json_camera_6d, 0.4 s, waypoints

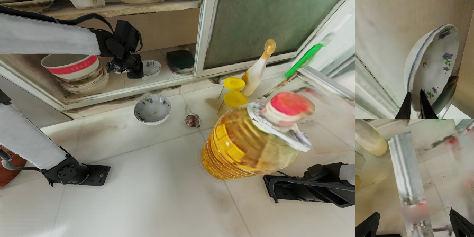R 599 -145 243, 9 10 99, 99 4 -10, 92. L -197 -243 532, -1 -13 99, -4 -99 -13, 11. Camera 459, -3 -57 -82
{"right": {"position": [0.599, -0.145, 0.243], "rotation": [0.046, -0.994, 0.098, 0.995, 0.037, -0.097], "gripper": 0.092}, "left": {"position": [-0.197, -0.243, 0.532], "rotation": [-0.999, 0.038, -0.006, -0.037, -0.990, -0.133], "gripper": 0.011}}

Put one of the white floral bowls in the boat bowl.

{"right": {"position": [0.599, -0.145, 0.243], "rotation": [0.046, -0.994, 0.098, 0.995, 0.037, -0.097], "gripper": 0.092}, "left": {"position": [-0.198, -0.233, 0.503], "rotation": [-0.999, 0.031, -0.015, -0.030, -0.996, -0.086], "gripper": 0.022}}
